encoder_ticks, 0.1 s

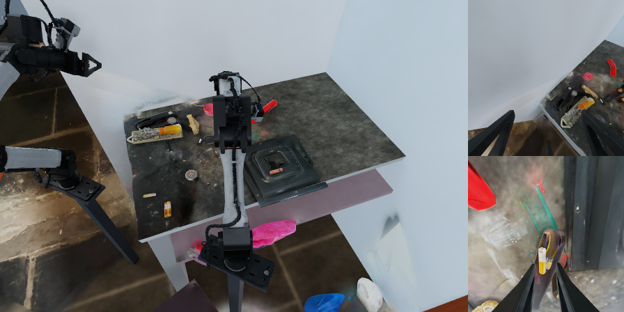R joints 28 136 117 -70 9 76, 425 -117 43, 9 -14 -99, -74 -67 3, 30. L joints 18 51 65 -48 16 9, 277 350 313, 84 -2 -54, -1 -100 2, 94. Camera -246 -417 806, 58 27 -77, 42 -91 0
2364,3597,3381,1253,2155,2908,30,2253,2633,2785,1506,2232,2155,94

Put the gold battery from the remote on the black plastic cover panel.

2363,3597,3363,1286,2158,2918,24,2253,2633,2785,1506,2232,2155,94
